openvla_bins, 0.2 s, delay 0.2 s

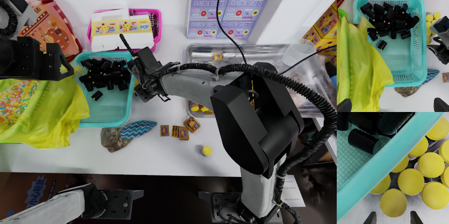R -96 -86 609, -37 2 93, 72 -62 30, 40. L -269 -93 330, 3 -3 100, 100 1 -3, 94. Camera 554, -2 -44 -90

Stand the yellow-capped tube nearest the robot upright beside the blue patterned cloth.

126 127 130 128 128 128 108 128 128 128 128 128 128 255
